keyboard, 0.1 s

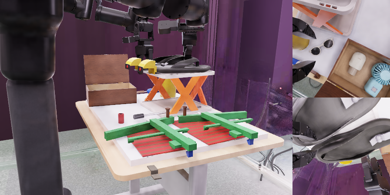R 178 101 1144, 5 75 66, 2 -66 75, 27. L -7 203 1319, 3 100 -7, -68 7 73, 55. Camera 336, 0 24 97, 100 0 0

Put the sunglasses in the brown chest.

L> d3 f14 w3 i1 q2
